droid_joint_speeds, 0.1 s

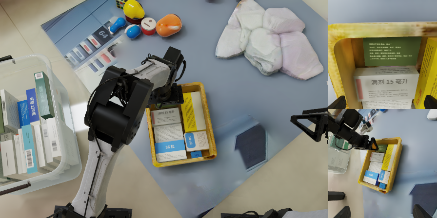R joints -43 97 70 -80 -53 -66, 274 -295 338, 42 70 -58, 41 -71 -57, 70. L joints -23 139 91 -41 2 -32, 392 54 88, -1 -3 -100, 15 -99 3, 88. Camera 50 40 971, 34 1 -94, 4 -100 1

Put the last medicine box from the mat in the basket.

[0.00, 0.00, 0.00, 0.00, 0.00, 0.00, 0.27, 0.12, -1.24, -1.08, 0.26, 0.23, -0.01, 0.08]
